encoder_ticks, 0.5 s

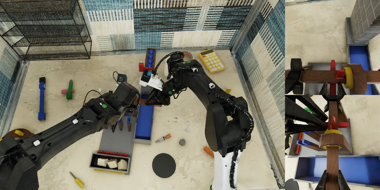R joints 13 123 101 -63 -49 -57, 387 -83 113, -14 75 -65, 92 -16 -37, 18. L joints -44 108 83 -32 -21 -28, 384 18 125, 60 -10 -79, -17 -99 -1, 17. Camera 19 -46 827, 49 -2 -87, -5 -100 -1
2200,3450,3195,1328,1485,1404,18,1542,3272,2989,1684,1806,1729,17

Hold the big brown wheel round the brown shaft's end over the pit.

2200,3450,3195,1327,1485,1404,0,1539,3162,2953,1598,1811,1727,16
